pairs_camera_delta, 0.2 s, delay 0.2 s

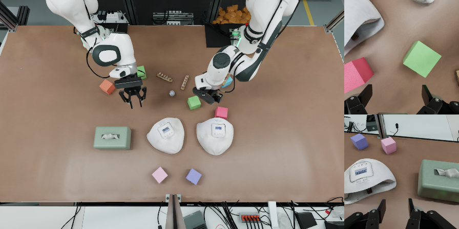R -188 -47 951, 11 87 49, -98 16 -7, 45. L 203 -99 1049, 1 33 94, -78 -59 21, 88. Camera 1065, 0 -32 -95

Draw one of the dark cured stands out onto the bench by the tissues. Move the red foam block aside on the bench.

R: position x=+52 y=+21 z=+34 rotation rx=-5.6 ry=-0.8 rz=-8.4 grip=+1 | L: position x=+32 y=+13 z=-14 rotation rx=+0.3 ry=-3.6 rz=-8.9 grip=+1
